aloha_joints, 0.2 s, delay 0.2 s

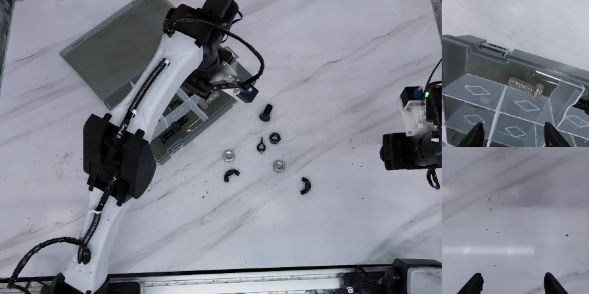R joints -4 73 55 -58 -1 -5, 252 -319 127, 25 0 -97, 2 -100 0, 59. L joints -30 143 139 -78 1 95, 444 49 95, 13 -7 -99, -81 57 -15, 59. Camera 12 40 901, 33 -1 -94, -4 -100 0
[-0.525, 2.493, 2.428, -1.363, 0.013, 1.667, 0.63, -0.067, 1.270, 0.960, -1.005, -0.011, -0.090, 0.62]

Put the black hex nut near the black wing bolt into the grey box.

[-0.770, 2.503, 2.431, -1.339, 0.117, 0.933, 0.64, -0.067, 1.270, 0.960, -1.005, -0.011, -0.090, 0.63]
